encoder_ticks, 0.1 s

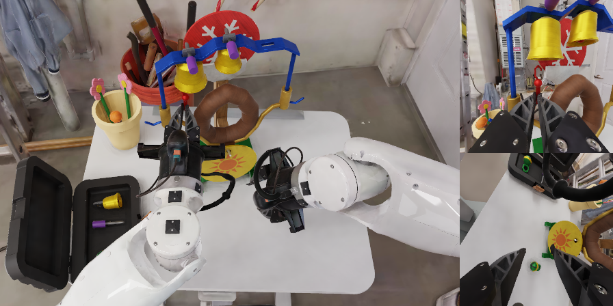R joints -3 -24 -10 -123 13 25 41, 397 -90 142, 32 43 -84, 83 29 47, 44. L joints 75 -70 -43 -117 -24 18 53, 507 43 259, 100 -1 2, -1 -100 0, 6. Camera 7 -15 868, 56 -3 -83, -1 -100 3
2012,1778,1939,654,2199,2329,2515,44,2906,1252,1560,720,1776,2258,2653,6

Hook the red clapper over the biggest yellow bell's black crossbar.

2012,1778,1939,654,2199,2329,2515,42,2908,1244,1553,725,1783,2259,2644,0
